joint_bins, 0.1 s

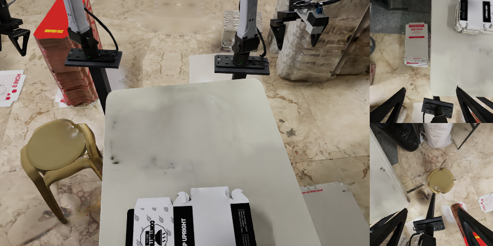R joints -31 85 96 -85 -9 -11, 267 -436 997, 32 -1 -95, -29 -95 -10, 92. L joints 25 77 100 -84 7 12, 259 410 1055, 48 10 -87, 20 -98 0, 92. Camera 957 133 1597, -59 -3 -80, -6 100 1

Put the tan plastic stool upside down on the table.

122 132 126 130 127 129 255 133 128 129 127 128 129 255
